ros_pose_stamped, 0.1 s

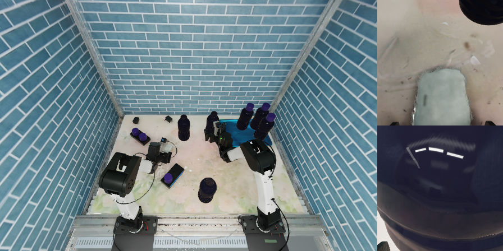R 539 -103 77, 93 33 -14, 33 -94 0, 93. L 394 199 16, 71 -27 -65, -34 -94 2, 72. Camera -115 70 882, 65 -2 -76, -1 -100 2
right_pose: {position: {x: 0.5387, y: -0.1032, z: 0.0769}, orientation: {x: -0.745, y: -0.128, z: -0.645, w: 0.111}}
right_gripper: {position: 0.0935}
left_pose: {position: {x: 0.3939, y: 0.1992, z: 0.0165}, orientation: {x: 0.896, y: -0.152, z: 0.410, w: 0.079}}
left_gripper: {position: 0.0722}

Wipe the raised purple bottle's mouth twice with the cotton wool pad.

right_pose: {position: {x: 0.5419, y: -0.1041, z: 0.0783}, orientation: {x: -0.746, y: -0.127, z: -0.645, w: 0.110}}
right_gripper: {position: 0.0942}
left_pose: {position: {x: 0.4009, y: 0.1979, z: 0.0237}, orientation: {x: 0.890, y: -0.153, z: 0.423, w: 0.075}}
left_gripper: {position: 0.0723}
